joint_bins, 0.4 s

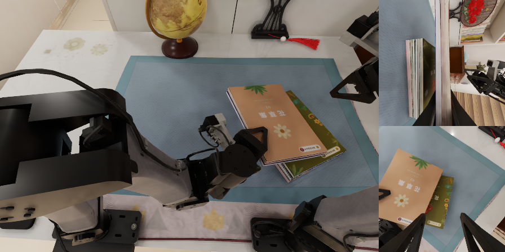R joints -33 90 83 -76 -28 -70, 295 -323 196, 35 35 -87, 64 -77 -5, 66. L joints -74 102 32 56 -33 -95, 209 -149 115, 75 -63 -21, 12 -19 97, 18. Camera -35 -2 548, 51 5 -86, 6 -100 -2

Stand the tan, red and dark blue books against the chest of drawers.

128 131 101 190 104 119 187 140 115 117 142 146 130 0
